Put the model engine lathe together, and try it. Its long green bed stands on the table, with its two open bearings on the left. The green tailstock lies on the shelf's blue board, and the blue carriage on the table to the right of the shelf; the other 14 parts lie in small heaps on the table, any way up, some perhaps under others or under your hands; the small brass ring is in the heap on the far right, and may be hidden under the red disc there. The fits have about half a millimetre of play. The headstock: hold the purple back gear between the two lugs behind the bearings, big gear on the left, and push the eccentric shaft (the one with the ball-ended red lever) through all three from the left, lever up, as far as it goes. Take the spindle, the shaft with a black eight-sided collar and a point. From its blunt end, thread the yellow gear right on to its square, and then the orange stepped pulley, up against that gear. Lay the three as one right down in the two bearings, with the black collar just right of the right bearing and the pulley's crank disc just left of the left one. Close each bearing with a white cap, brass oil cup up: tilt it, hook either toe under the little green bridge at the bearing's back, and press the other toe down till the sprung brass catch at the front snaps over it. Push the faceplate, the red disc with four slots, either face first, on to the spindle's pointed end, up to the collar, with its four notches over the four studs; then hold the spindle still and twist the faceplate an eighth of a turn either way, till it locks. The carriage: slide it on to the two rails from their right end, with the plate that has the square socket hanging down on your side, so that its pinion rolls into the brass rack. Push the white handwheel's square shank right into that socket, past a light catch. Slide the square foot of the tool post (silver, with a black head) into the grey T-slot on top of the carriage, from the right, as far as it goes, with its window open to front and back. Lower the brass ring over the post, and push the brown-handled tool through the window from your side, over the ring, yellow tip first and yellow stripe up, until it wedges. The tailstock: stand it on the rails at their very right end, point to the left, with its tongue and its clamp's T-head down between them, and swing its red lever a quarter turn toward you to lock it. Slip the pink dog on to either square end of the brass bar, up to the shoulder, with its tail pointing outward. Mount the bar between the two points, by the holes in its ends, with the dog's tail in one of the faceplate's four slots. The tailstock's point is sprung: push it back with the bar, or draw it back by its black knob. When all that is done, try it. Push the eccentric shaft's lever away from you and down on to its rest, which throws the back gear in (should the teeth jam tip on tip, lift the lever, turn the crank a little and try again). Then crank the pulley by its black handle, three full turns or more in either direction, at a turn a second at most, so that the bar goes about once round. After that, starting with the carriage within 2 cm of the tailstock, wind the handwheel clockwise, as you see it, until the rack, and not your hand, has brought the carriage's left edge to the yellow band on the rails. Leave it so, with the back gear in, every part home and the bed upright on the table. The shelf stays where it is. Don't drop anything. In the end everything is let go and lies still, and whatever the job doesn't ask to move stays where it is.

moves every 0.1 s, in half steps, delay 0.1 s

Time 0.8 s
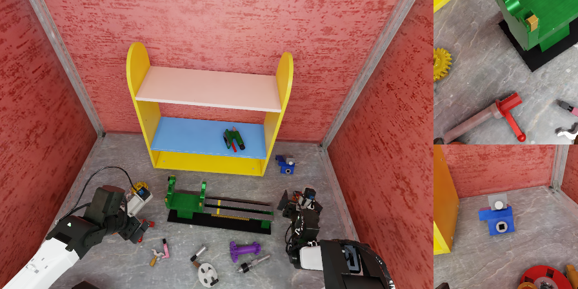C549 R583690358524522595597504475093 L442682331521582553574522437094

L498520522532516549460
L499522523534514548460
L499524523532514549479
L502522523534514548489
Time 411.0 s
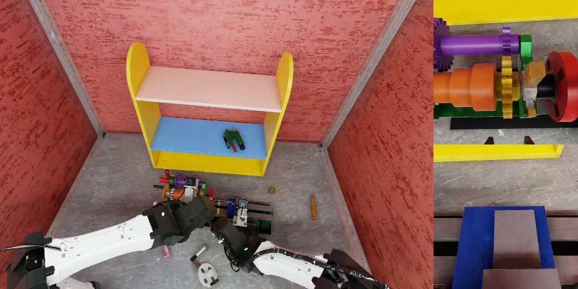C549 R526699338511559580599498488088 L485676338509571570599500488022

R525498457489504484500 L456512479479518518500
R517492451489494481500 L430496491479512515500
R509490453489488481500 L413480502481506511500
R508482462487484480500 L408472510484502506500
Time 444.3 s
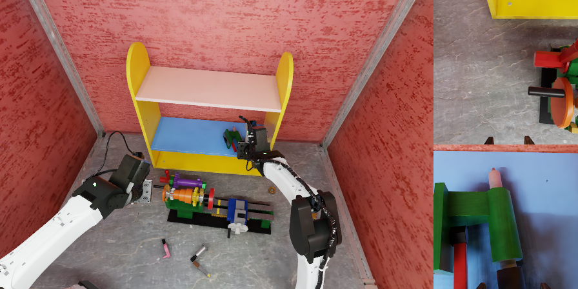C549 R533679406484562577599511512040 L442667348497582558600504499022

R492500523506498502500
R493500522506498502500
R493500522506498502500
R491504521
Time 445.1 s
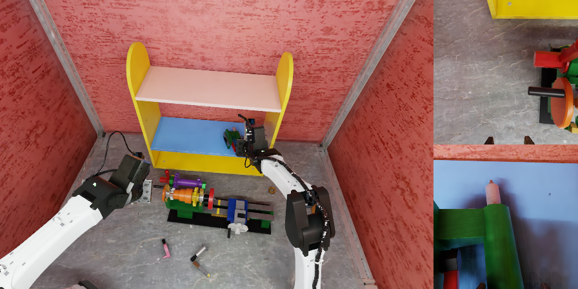C549 R532680411484560578599511511040 L442667348497582558600504499022

R493508507
R491508506
R492508505
R492508505
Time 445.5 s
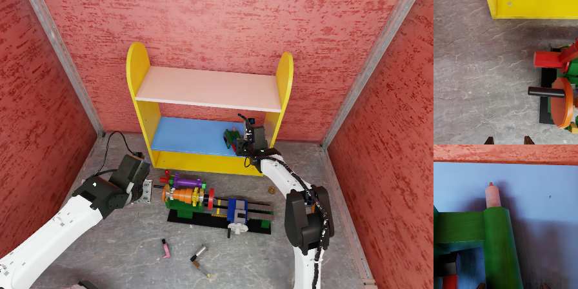C549 R532680412484560578599511511040 L442667348497582558600504499022

R493508503
R494508501
R494508498
R495508497
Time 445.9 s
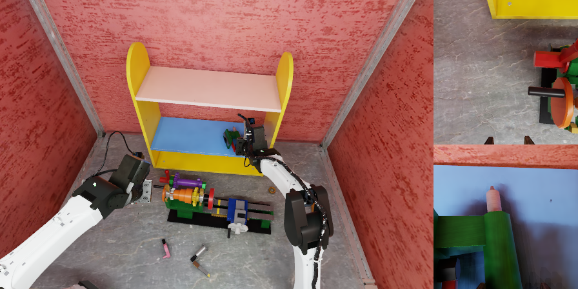C549 R532680413484559579599511512040 L442667348497582558600504499022

R497508498
R499508497
R499508497
R498508496
R498508496
R499508497
R499508497
R499508497
R499508497498500499460
R499508497498500499460
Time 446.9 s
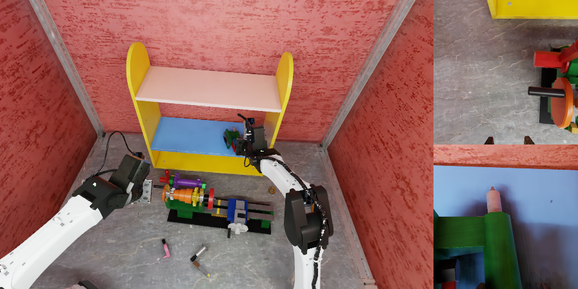C549 R531680413482558579598512514027 L442667348497582558600504499022

R507508497497502498474
R507508497497502498474
R505508496497502498474
R502508497
R504508498
R505508496
R505508496
R504508498
R504508498
R504508498
R504506498
R504506498
R504506498
R504506498
R504506498
R504506498
R504508491492500497490
R504510483488500497490
R498478489492498497490
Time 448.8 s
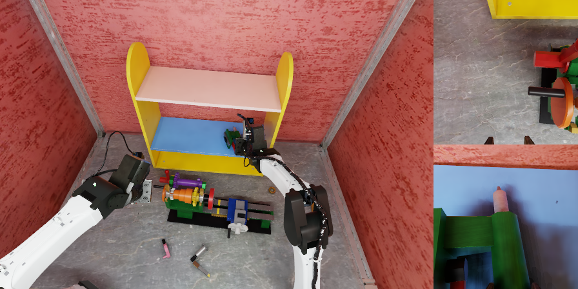C549 R531680413482559579598512513027 L442667348497582558600504499022

R494448494497494501490
R472432484506480502490
R449418476517466506490
R433424452519456507490
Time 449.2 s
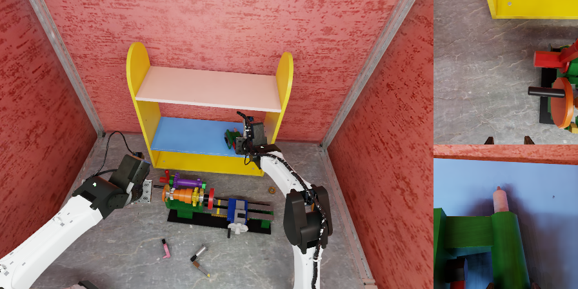C549 R532679411484563576599510513027 L442667348497582558600504499022

R427428429519450507490
R417430411518446509490
R409426408521442511490
R404426410525440513490
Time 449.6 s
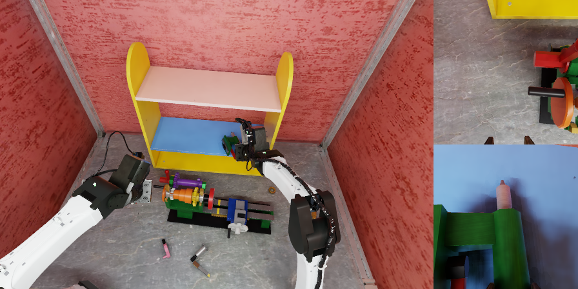C549 R527680400473565571596508528027 L442667348497582558600504499022

R408426417526442515490
R408422417530440512490
R406418416535438513490
R416410432535446515490
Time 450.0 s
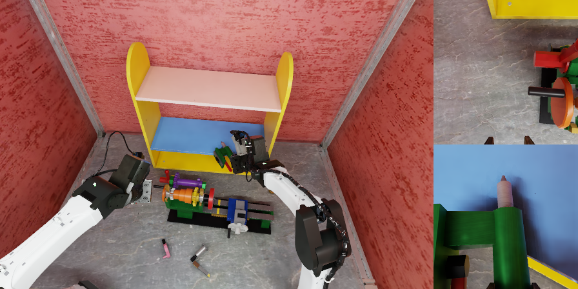C549 R520682388461566565588506547026 L442667348497582558600504499022

R412396434539444520490
R410376437549440524490
R423356460552452526490
R433342486554462530490
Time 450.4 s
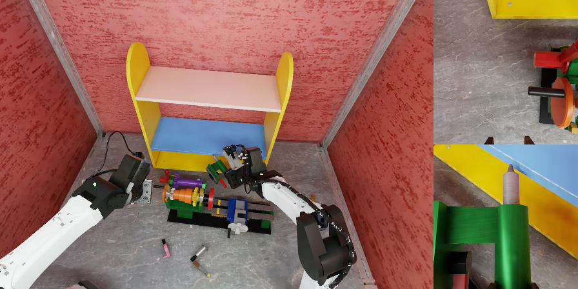C549 R514690375451570552577507563026 L442667348497582558600504499022

R443326511555474533490
R452324519554480535490
R452326519554480535490
R452328519553482536490
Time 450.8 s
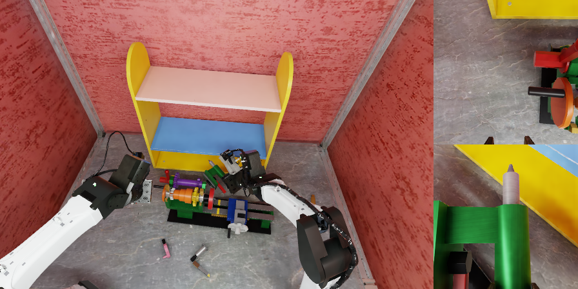C549 R513689373449569551575506566026 L442667348497582558600504499022

R455336521551482535490
R460356522547486530490
R455376504549476524490
R450398489549466517490
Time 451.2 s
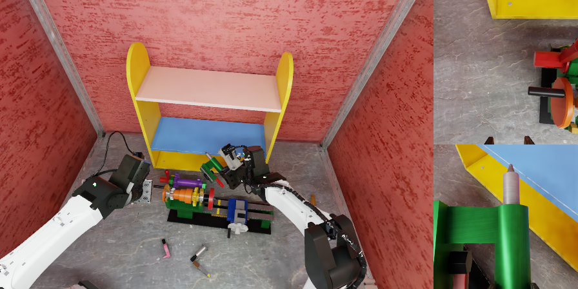C549 R509674374440557556570504571026 L442667348497582558600504499022

R451414480553462510490
R456428479555460507490
R477430492560466503490
R494424506564472503490
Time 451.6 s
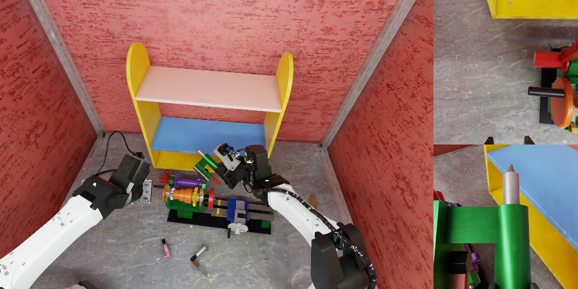C549 R504667369428545552555492583026 L442667348497582558600504499022

R519422522571480500490
R538420534574486500490
R563442545567496496490
R575462550558502492490
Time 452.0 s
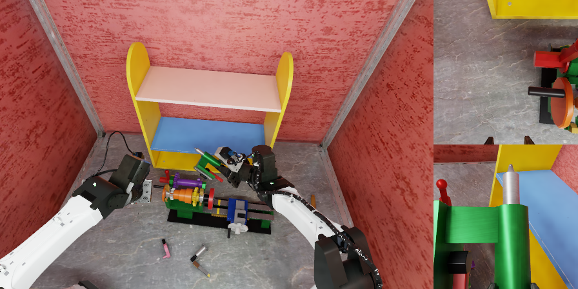C549 R508660372424533555547470583026 L442667348497582558600504499022

R579482548551506490490
R577500542543506489490
R575514539538506489490
R575528539535506487490
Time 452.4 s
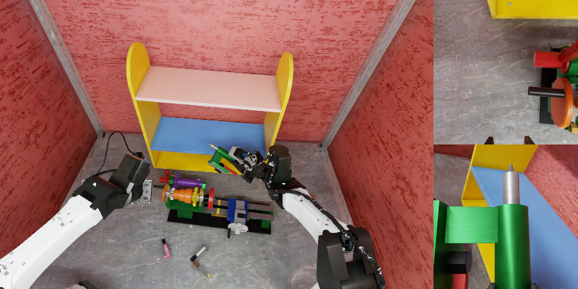C549 R519661376427529562548456576026 L442667348497582558600504499022

R553524532528504490490
R555534528526504488490
R563542524528504487490
R576550523530506483490
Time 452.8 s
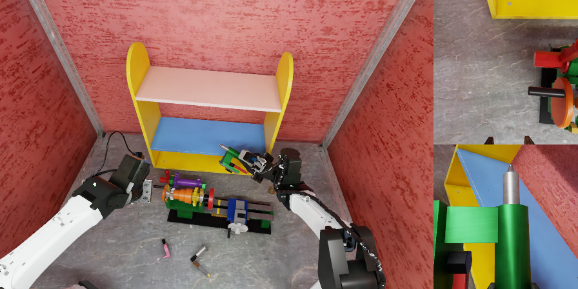C549 R529664379430526566546445570026 L442667348497582558600504499022

R590542515535508482490
R593526507542508479490
R577496495549502479490
R560470488556498476490
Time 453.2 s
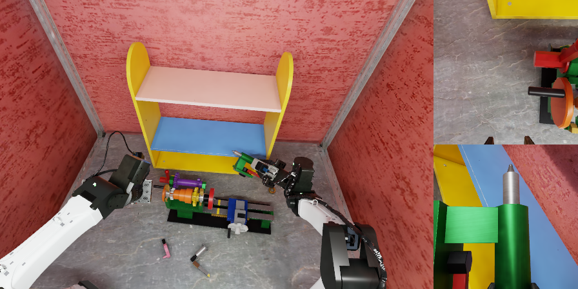C549 R544671378435523573543433560026 L442667348497582558600504499022

R538450477561492475490
R527438465565490473490
R521438456566488471490
R519446453564488470490
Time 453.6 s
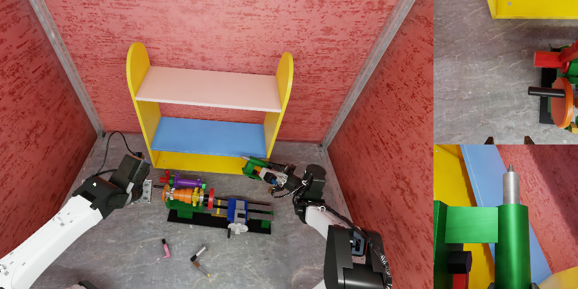C549 R549666374434513574532416544026 L442667348497582558600504499022

R516468446561488468490
R514488438558488468490
R512508429555488466490
R511518424554490464490
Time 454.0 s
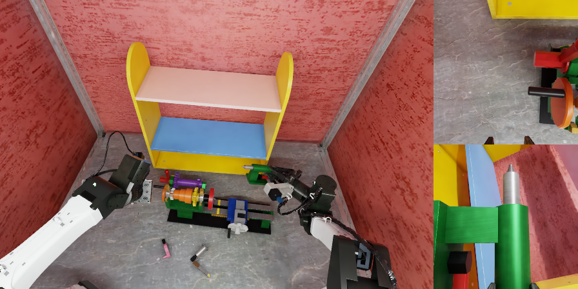C549 R551664364429505570517405524026 L442667348497582558600504499022

R509524423552492464490
R508530424548492466490
R508528439542494472490
R512530448533502478490
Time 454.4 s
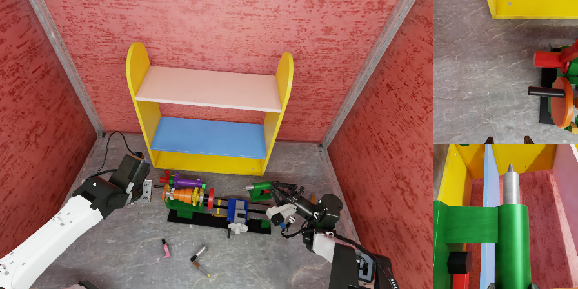C549 R551669351424502565502400506026 L442667348497582558600504499022

R515528455527506484490
R516528460519510489490
R514518478514510493490
R513520494508510495490
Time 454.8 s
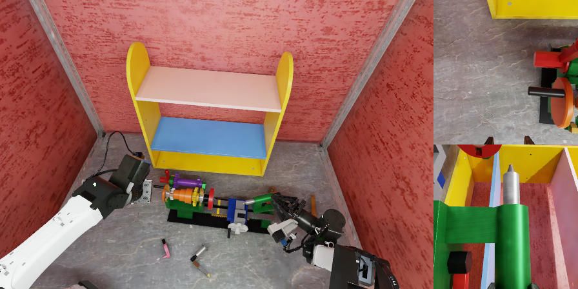C549 R551673343423501564496400496026 L442667348497582558600504499022

R512526503501510498490
R515536507494512501490
R515544507488512504490
R516546508487512506490
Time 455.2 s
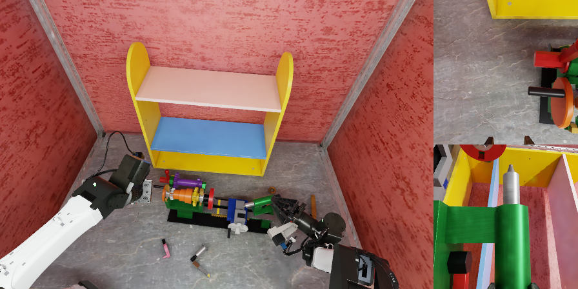C549 R551674342423500564494400494026 L442667348497582558600504499022

R516544508487512506490
R516544508487512506490
R515542507487512506490
R515536507488512504490
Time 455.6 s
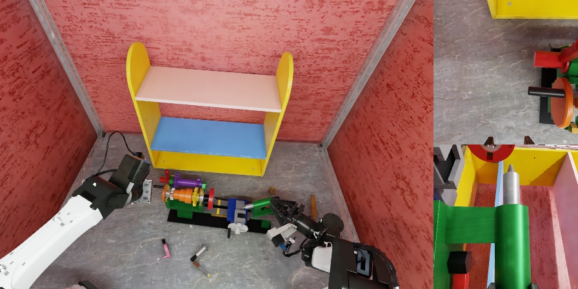C549 R551677342423501564495400497026 L442667348497582558600504499022

R515530507491512503490
R515526507491512503490
R515528507491512503490
R515528507491512503490
R515528507491512503490
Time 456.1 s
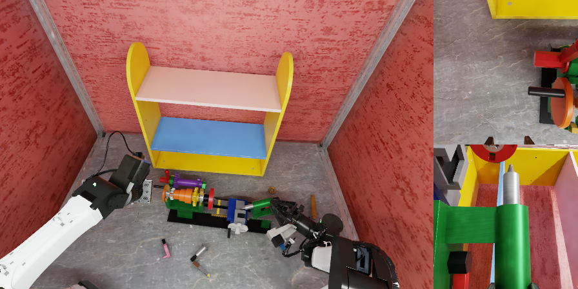C549 R551678342423502564496400498026 L442667348497582558600504499022

R513522506492510502490
R510512506496508502490
R507504507500506500490
R502504504
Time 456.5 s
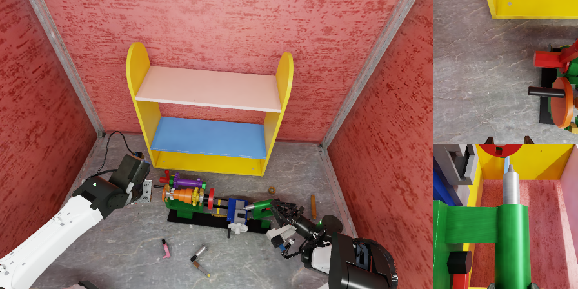C549 R552681343425503567497400501026 L442667348497582558600504499022

R502500501
hold
hold
hold
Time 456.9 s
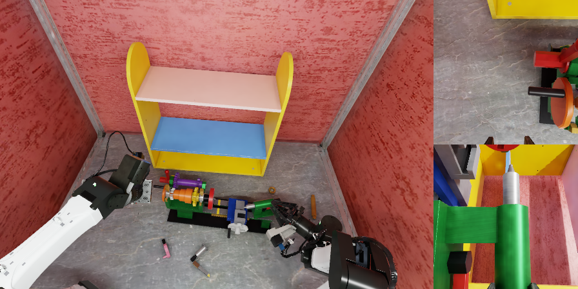C549 R553681343427503568496400501026 L442667348497582558600504499022

hold
R504496505500504500490
R509496508502510501490
R513494513502516501490
R515494517502520501490
R513496513502524501490
R507496507502528501490
